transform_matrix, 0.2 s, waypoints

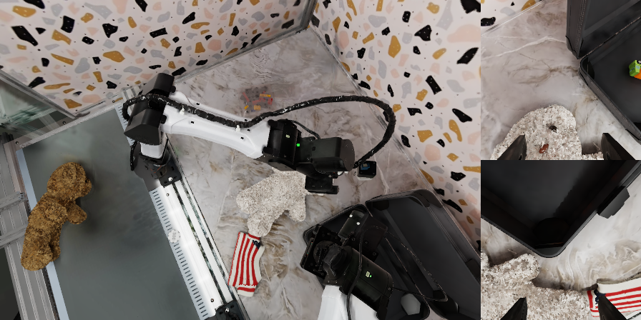R 292 -151 135, 5 4 -100, -80 -60 -6, 58. L 419 -22 177, 57 -43 -70, -60 -80 0, 60. Camera 155 0 750, 11 22 -97, 89 -45 0
right matrix: 0.604 -0.795 0.051 0.292 -0.797 -0.603 0.039 -0.151 0.000 -0.064 -0.998 0.135; gripper: 0.058
left matrix: 0.562 -0.600 0.569 0.419 -0.417 -0.800 -0.431 -0.022 0.714 0.005 -0.700 0.177; gripper: 0.060

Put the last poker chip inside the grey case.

right matrix: 0.667 -0.744 0.049 0.267 -0.745 -0.666 0.026 -0.123 0.014 -0.054 -0.998 0.139; gripper: 0.059
left matrix: 0.602 -0.530 0.597 0.426 -0.374 -0.848 -0.376 0.020 0.705 0.003 -0.709 0.169
